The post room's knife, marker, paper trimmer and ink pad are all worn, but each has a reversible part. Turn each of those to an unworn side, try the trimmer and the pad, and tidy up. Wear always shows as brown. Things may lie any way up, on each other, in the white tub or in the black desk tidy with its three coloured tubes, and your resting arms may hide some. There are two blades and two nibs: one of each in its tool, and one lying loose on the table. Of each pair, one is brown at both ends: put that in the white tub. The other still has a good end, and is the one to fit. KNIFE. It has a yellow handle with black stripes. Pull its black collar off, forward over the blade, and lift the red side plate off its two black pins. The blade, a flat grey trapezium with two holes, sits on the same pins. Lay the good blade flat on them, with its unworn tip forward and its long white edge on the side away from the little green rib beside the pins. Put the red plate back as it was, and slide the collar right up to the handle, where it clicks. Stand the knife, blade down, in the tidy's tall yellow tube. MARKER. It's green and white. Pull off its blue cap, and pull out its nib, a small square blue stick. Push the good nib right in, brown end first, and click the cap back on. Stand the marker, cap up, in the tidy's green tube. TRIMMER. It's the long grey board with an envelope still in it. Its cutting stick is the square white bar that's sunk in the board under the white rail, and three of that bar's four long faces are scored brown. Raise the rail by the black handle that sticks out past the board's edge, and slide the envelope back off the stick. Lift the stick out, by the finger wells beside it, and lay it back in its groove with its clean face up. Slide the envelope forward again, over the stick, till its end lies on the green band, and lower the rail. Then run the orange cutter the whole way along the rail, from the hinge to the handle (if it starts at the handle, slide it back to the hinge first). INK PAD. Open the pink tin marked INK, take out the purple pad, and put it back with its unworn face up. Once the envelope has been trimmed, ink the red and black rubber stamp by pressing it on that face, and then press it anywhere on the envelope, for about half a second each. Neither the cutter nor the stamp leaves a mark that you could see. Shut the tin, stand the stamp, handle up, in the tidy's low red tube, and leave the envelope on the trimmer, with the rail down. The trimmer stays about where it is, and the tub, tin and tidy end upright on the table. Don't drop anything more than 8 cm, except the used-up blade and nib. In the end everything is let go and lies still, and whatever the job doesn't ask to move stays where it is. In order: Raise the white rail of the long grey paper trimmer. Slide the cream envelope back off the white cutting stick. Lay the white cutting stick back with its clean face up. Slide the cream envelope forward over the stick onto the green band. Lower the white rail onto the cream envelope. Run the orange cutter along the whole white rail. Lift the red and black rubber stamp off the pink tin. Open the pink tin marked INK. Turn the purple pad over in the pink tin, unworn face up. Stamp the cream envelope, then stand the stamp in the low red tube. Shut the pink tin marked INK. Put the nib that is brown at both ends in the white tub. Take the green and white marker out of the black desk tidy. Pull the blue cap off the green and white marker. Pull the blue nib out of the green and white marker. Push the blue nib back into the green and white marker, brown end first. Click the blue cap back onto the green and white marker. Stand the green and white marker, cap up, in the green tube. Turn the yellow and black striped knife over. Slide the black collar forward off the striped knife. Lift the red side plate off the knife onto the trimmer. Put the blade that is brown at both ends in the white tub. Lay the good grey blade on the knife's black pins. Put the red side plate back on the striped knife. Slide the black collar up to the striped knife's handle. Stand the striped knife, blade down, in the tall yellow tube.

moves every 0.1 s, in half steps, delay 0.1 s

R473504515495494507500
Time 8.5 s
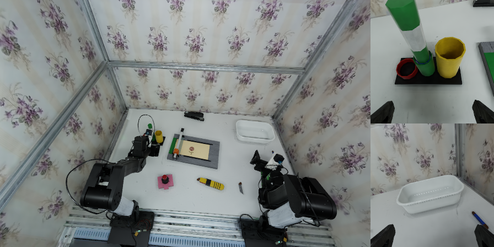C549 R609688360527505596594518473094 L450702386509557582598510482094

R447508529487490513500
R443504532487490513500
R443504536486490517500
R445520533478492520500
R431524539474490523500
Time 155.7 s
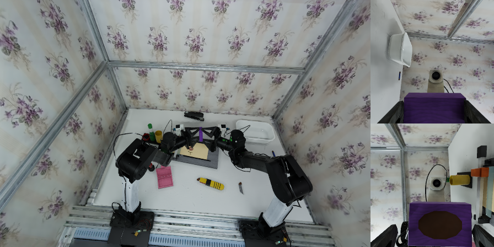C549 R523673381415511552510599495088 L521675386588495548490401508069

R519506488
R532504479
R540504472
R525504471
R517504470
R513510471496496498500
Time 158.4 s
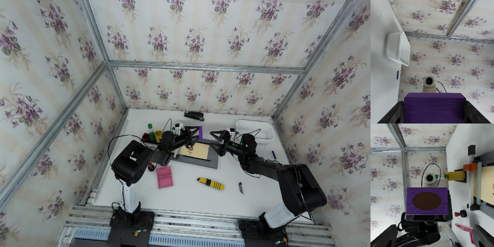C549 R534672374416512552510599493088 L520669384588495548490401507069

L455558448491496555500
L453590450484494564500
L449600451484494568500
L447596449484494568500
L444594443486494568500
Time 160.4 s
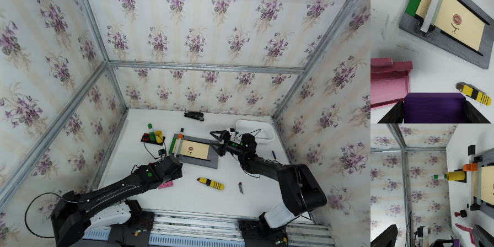C549 R534672374416512552510599493088 L486694337526582551592463512069

L408568463492486567500
L416572486496486561500
L428562501497486549500
L445548511497492534500
L462534520500494524500
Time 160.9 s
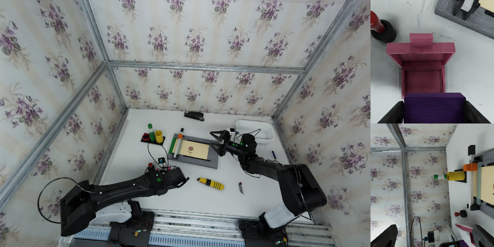C549 R534672374416512552510599493088 L477705331500587549598491517069

L470530523500496518500
L476530518500500518500
L477526514498500518500
L477524510498502518500
L477524510496502518500
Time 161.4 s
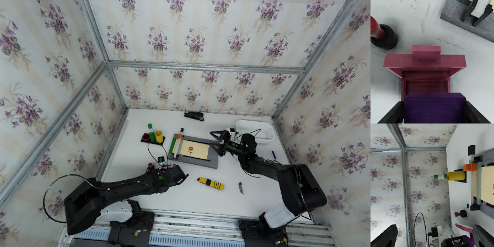C549 R534672374416512552510599493088 L476708335497587550598492520069

L475526508496502518500
L474526506496500518500
L474524500496502516500
L474518496494500517500
L473516495494500517500
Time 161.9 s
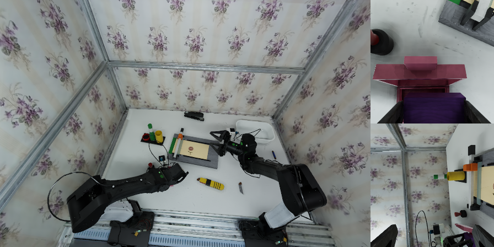C549 R534672374416512552510599493088 L476710338497586551598491519069

L475514492494500517500
L475514492494500517500
L473514493494500519500
L475512492494500517500
L479508494495500513500
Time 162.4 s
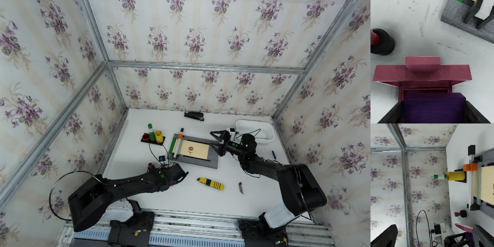C549 R534672374416512552510599493088 L475711338495587550598495519069

L486502497499500508500
L492500499
hold
hold
hold
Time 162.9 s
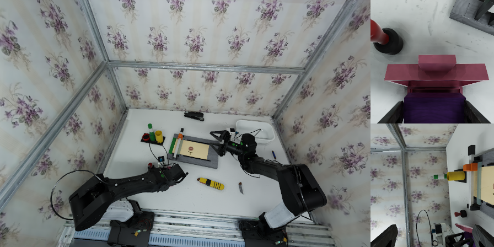C549 R534672374416512552510599493088 L473712337491587549598500519069

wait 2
L502506500496500502500
L504514502495500507500
L504512502495500507500
L506508503496500504500
L511504505496500502500
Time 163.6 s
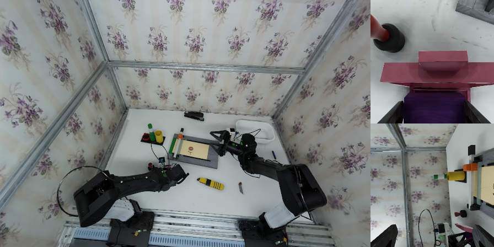C549 R534672374416512552510599493088 L472715337486588546598505519069

L511506505
L510510503494500505500
L510512501494500505500
L508514501494500503500
L508512497494500501500
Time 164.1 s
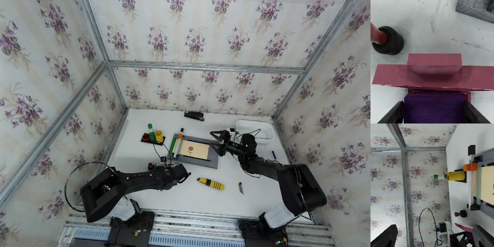C549 R534672374416512552510599493088 L472716338482587545598510519069

L507510493494500497500
L507510493494500497500
L507510493494500497500
L509510493493500495500
L507510493493500495500
L507510493493500495500
L507510493493500495500
L507510493494500497500
L507510493494500497500
L505508493494500497500
L505508491494500497500
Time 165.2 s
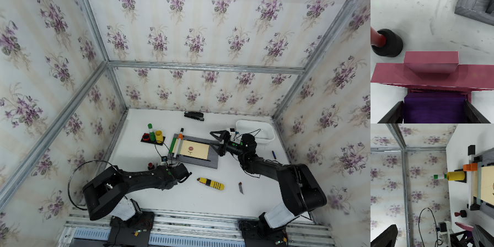C549 R534673374416512552510599493088 L473716339481587546597511520069

L503508492494500497500
L503508492494500497500
L503508492494500497500
L503508492494500497500
L503510492494500497500
L503508492494500497500
L503504492494500497500
L503500492494500497500
L503500492494500497519
L503500492494500497519
L502498496498500498512
L496494500
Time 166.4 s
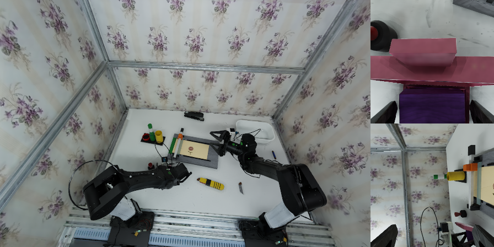C549 R534672374416512552510599493088 L474717337484589542598509519087

L496490504
L496490504
L496474504
L498456502
L504432496
L507418487
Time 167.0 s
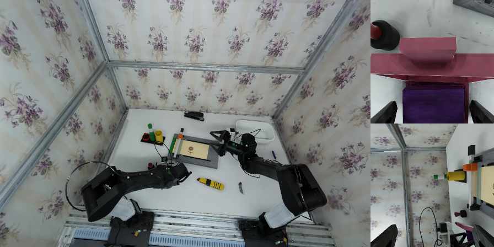C549 R534672374416512552510599493088 L474714337484590541598509519087

L501440486
L491468487503498508500
L483490492501498508500
L486494497503498508500
L492494501
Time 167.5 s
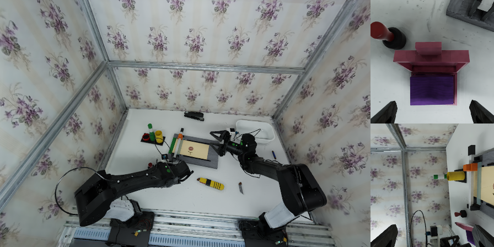C549 R534672374416512552510599493088 L475706335485590542598508519087

L494494503
L498494504
L500496504
L500496502
L502496502
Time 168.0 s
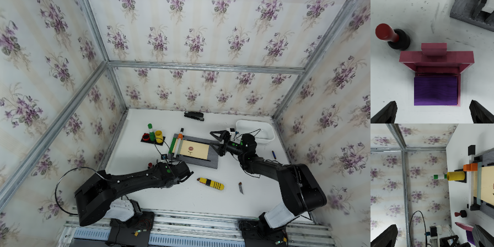C549 R534672374416512552510599493088 L474706335482589543598510519087

L502498502
L502498502
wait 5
L498520504505502491500
L497540508511504485500
L495554507513506485500
L497554508511506487500
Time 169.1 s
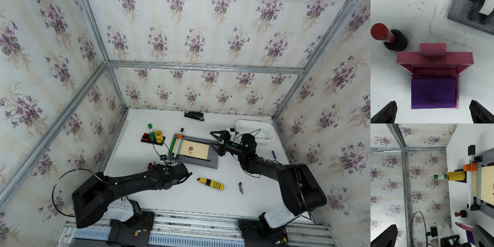C549 R534672374416512552510599493088 L473708335486588546598505519087

L507544513509504489500
L511536513507504491500
L509526511506502495500
L501520506
L500516502
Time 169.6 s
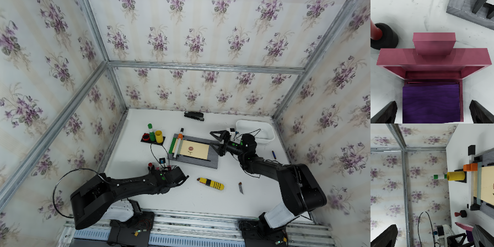C549 R534672374416512552510599493088 L474714336492586550598499517087

L500516500
L502516500
L504514500
L508510501
L512508503
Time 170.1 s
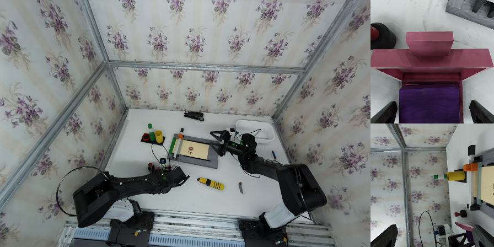C549 R534672374416512552510599493088 L475715336491586550599500517087

L510506503
L506506503
L504506502
L504506502
L502496502
L500486500
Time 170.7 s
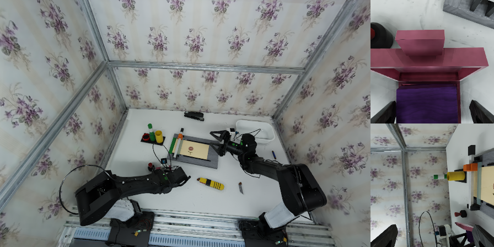C549 R534672374416512552510599493088 L476716337491586550599500517087

L500472496
L497462490
L496452482
L492450477
L488466479
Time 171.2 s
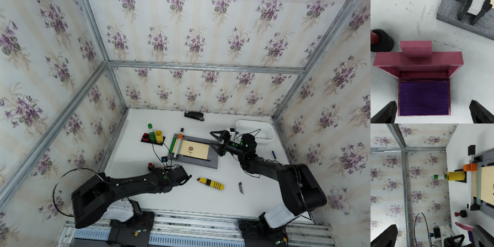C549 R534672374416512552510599493088 L478709336494586551599497516087

L483484486497498506500
L479500490495498507500
L483502494496498504500
L487500495
L491500495
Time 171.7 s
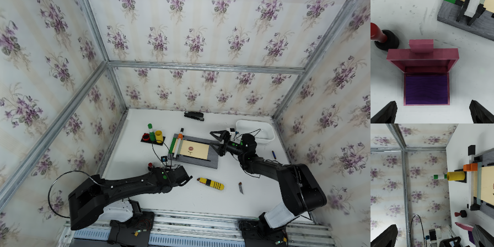C549 R534672374416512552510599493088 L477706334493586551599499516087

L491502495
L494502497
L496504496
L498504498
L498504498
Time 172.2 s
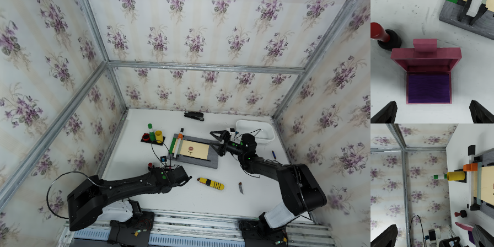C549 R534672374416512552510599493088 L476705334492586550599499517087

L498504498
L498504498
L498504498
L498504498
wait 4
L494480505493494495500
L487462511489486491500
L483452516485480485500
L486450517480478482500
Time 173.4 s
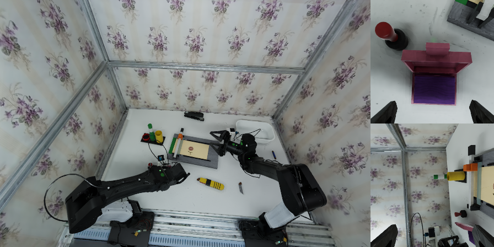C549 R534672374416512552510599493088 L474704335491588547597498523087

L481462514476478480500
L479472512474478478500
L481476510472480479500
L485476509472480477500
L487478513471480475460
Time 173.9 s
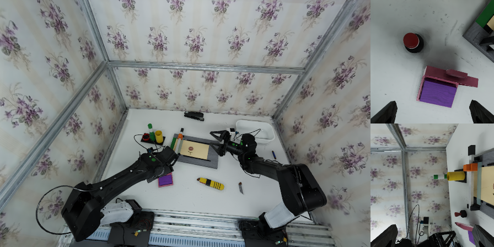C549 R534672374416512552510599493088 L467697340494594534589490545087

L487484513471478475460
L487488513471478475477
L491486513471480473500
L491486515471478473500
L491488515473478472500
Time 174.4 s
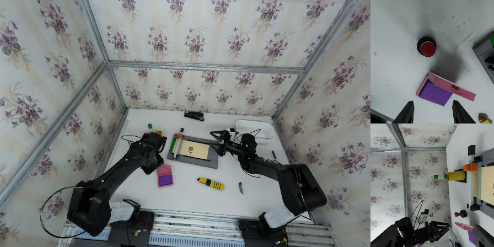C549 R534672374416512552510599493088 L461695344502598517574487566047

L491490515473478472500
L489490515473478470500
L490492517473476470500
L490492517473476470500
L491496515473476470500
